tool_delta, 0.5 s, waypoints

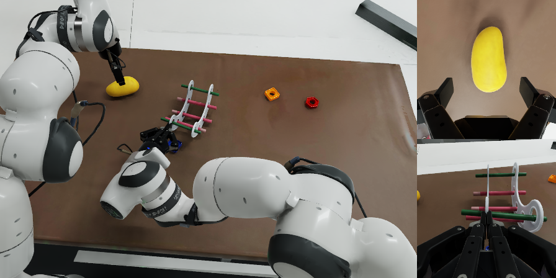R -121 834 506, 31 31 90, 95 -1 -33, 4. L -312 835 722, 1 100 -1, -36 1 93, 88. Camera 929, 1 87 48, 100 -1 0

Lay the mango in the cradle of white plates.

R500500500500500500496 L503503559499501499499
